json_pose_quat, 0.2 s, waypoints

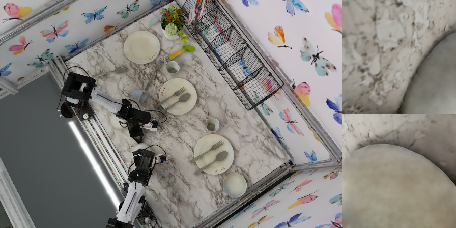R 134 -134 34, 14 44 -89, -28 -84 -47, 93. L 168 -45 12, -20 -64 -74, -20 -72 67, 0. Camera 197 -303 1445, 13 20 -97, 84 -54 0
{"right": {"position": [0.134, -0.134, 0.034], "rotation": [0.237, -0.958, 0.155, -0.036], "gripper": 0.093}, "left": {"position": [0.168, -0.045, 0.012], "rotation": [0.353, 0.924, -0.133, -0.059], "gripper": 0.000}}

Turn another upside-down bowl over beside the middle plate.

{"right": {"position": [0.144, -0.114, 0.056], "rotation": [0.278, -0.949, 0.142, -0.051]}, "left": {"position": [0.164, -0.046, 0.008], "rotation": [0.349, 0.926, -0.132, -0.064]}}
